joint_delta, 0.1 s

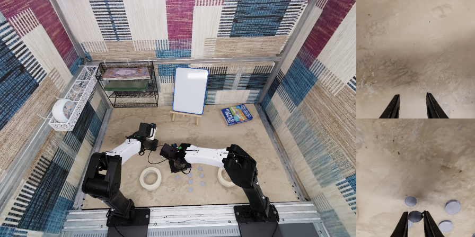R joints 61 121 90 -50 7 46, 230 62 36, 16 7 -98, 26 -97 -3, 18. L joints -14 93 54 -20 1 3, 370 212 68, 46 -14 -88, -29 -96 0, 37. Camera -120 55 908, 63 0 -78, -3 -100 -2

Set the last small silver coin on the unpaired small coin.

R507505524509513506485 L500500500500500500501
